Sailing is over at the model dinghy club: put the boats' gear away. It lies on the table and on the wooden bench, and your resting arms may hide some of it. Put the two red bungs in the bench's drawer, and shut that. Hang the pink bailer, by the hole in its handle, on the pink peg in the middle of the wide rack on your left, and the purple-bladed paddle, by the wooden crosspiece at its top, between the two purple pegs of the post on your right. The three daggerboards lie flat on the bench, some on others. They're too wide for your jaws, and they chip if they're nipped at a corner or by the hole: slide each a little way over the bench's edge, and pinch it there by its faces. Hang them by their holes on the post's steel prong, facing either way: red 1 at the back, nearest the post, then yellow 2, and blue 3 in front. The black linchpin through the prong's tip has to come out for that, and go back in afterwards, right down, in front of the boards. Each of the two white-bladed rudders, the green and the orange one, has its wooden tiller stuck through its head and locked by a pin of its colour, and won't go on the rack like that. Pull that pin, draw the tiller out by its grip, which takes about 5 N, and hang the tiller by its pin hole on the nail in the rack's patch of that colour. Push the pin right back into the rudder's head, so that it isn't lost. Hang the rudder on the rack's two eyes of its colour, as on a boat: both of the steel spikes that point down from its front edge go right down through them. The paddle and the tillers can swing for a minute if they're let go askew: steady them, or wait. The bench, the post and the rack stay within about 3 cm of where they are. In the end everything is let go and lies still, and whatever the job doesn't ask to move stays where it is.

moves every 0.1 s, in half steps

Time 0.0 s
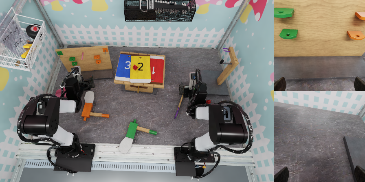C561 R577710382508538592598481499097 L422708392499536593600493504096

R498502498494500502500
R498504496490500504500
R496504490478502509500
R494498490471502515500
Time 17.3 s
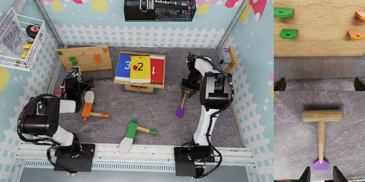C561 R570722363489594469594499465034 L422708392499536593600493504096

R500504498
hold
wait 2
R500504498
R500510496
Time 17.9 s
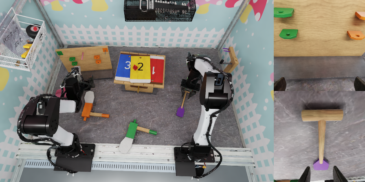C561 R570722363489594468594499465034 L422708392499536593600493504096

R498520494
R498528494
R498524500
R498524504
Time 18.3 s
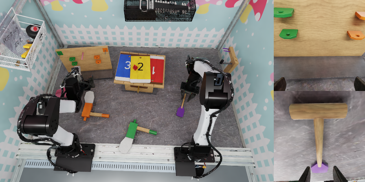C561 R570726360489593466594498465034 L422708392499536593600493504096

R496522508506502500500
R496522504
R496520504
R496518504
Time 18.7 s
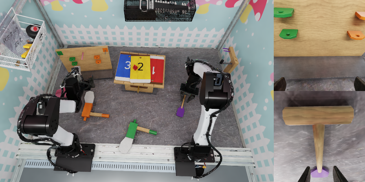C561 R570728359488593466594499465034 L422708392499536593600493504096

R496520506
R496518504
R496516504
R496512506
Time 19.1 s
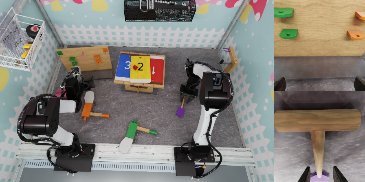C561 R570730359488593467594499465034 L422708392499536593600493504096

R496508506
R498506508
R498506506
R498504506
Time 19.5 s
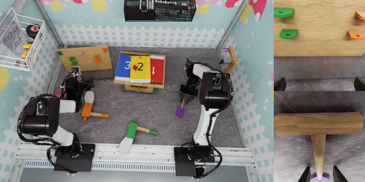C561 R570731359488594467593499465034 L422708392499536593600493504096

R496504506
R496504504
R498504504
R498504504
R498502506
R498502506
R498502506
R498502506
R496502506
R498502506
R498502504
R498502504
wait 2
R496498504
R496496506502500500500
R496496506502500500466
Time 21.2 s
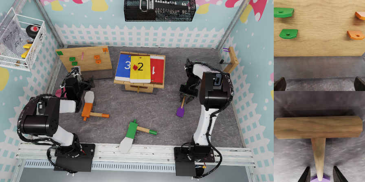C561 R570731359488594468593499464024 L422708392499536593600493504096

R496496506502500500466
R496496506502498500487
R496496506502498500493
R496496506502498500493
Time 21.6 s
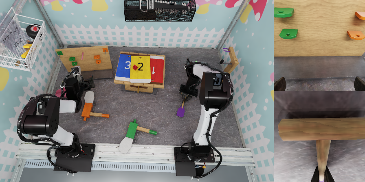C561 R570731359488594468593499464008 L422708392499536593600493504096

R496496506502498500493
R496496506
R496496506
R498496506
R500498504
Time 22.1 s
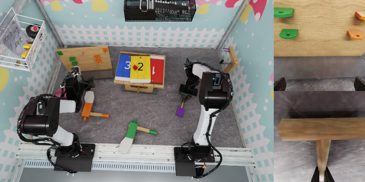C561 R569731360488594468594500465008 L422708392499536593600493504096

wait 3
R502490500
R502482500
R500458500500500498493
R498434498500502496493
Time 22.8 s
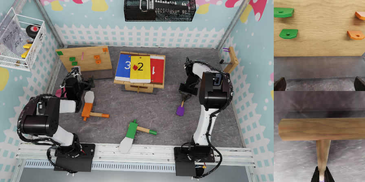C561 R569729361488594469594500465008 L422708392499536593600493504096

R494406500503502486493
R488384503509504478493
R488372511515508467493
R493374514518514459493
